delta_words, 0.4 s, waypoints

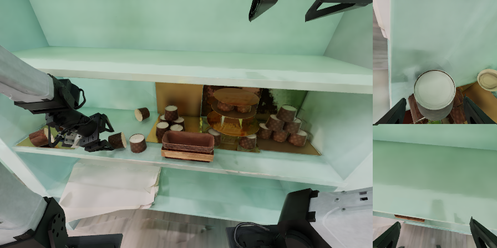R 154 -15 298, -3 55 83, 100 -2 4, 92. L -265 352 415, 31 84 45, -27 -38 89, 70. Camera 402, 1 56 83, 100 -2 0

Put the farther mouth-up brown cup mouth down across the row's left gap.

R right 0 tipaway 0 L left 3 down 13 away 6 tipnear 1 ccw 2 tipleft 3 close 5
